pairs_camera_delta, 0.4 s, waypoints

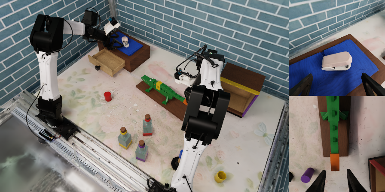R 206 13 875, -12 52 85, 69 -57 45, 39. L -142 -310 1120, 82 9 57, 33 74 -58, 90. Camera 817, 0 -62 -78

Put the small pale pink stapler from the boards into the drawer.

R: rotation rx=+0.1 ry=+0.1 rz=+0.0 grip=+1 | L: position x=+20 y=+2 z=+13 rotation rx=+0.3 ry=+0.0 rz=-0.4 grip=+1
